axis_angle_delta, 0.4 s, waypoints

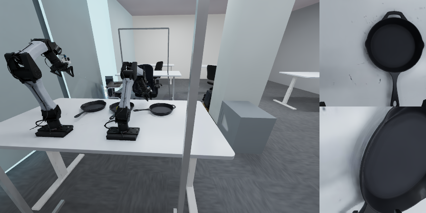R 397 -340 99, -10 -42 -90, -20 -88 43, 36. L 275 279 328, 49 0 -87, 0 -100 0, 94. Camera -650 -505 487, 92 6 -40, 7 -100 0

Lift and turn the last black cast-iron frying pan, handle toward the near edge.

right position: -0.6 -1.1 -6.3; rotation: 0.79 -0.41 -0.47 1.3; gripper: 3.6
left position: 0.0 0.0 0.0; gripper: 9.5
